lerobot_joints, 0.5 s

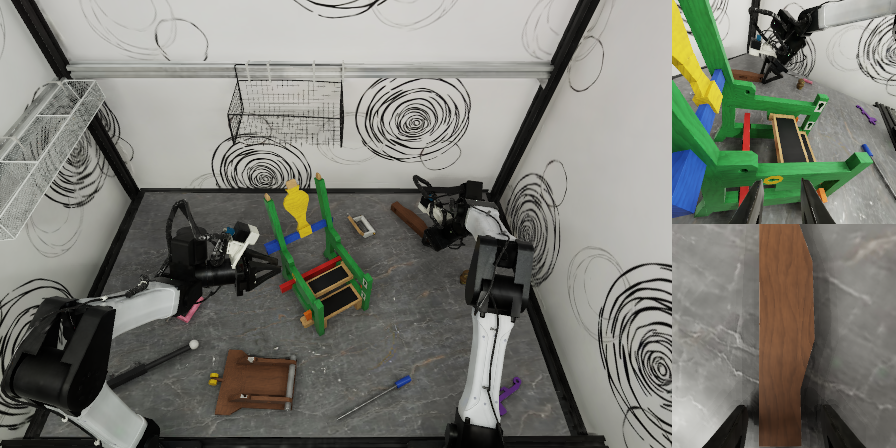R joints -11 141 113 -41 -21 -43, 556 -344 18, 41 29 -87, 59 -81 0, 50. L joints -14 95 46 22 56 7, 355 77 171, 29 -93 -24, -90 -35 27, 28. Camera -125 -53 897, 64 -1 -77, -1 -100 1
{"right_j1.pos": -10.9, "right_j2.pos": 140.8, "right_j3.pos": 112.8, "right_j4.pos": -40.9, "right_j5.pos": -21.0, "right_j6.pos": -42.7, "right_grip.pos": 54, "left_j1.pos": -14.1, "left_j2.pos": 95.4, "left_j3.pos": 46.0, "left_j4.pos": 22.4, "left_j5.pos": 56.2, "left_j6.pos": 6.6, "left_grip.pos": 30}

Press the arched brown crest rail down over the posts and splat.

{"right_j1.pos": -10.9, "right_j2.pos": 140.9, "right_j3.pos": 112.9, "right_j4.pos": -40.8, "right_j5.pos": -21.1, "right_j6.pos": -42.6, "right_grip.pos": 0, "left_j1.pos": -14.1, "left_j2.pos": 95.4, "left_j3.pos": 46.0, "left_j4.pos": 22.4, "left_j5.pos": 56.2, "left_j6.pos": 6.6, "left_grip.pos": 31}
